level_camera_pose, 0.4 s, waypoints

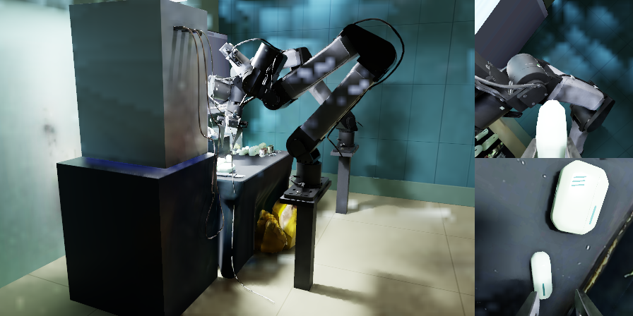R -33 215 1228, -19 97 -14, -98 -20 -4, 32. L 46 -24 1126, 3 -20 98, 69 -70 -16, 20. Camera 270, 0 21 98, 100 0 0
R492554557481597486402480496032 L511494532503480598569430484020

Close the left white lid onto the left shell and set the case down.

R493556560484598492401484495033 L511494532503481598568429484009
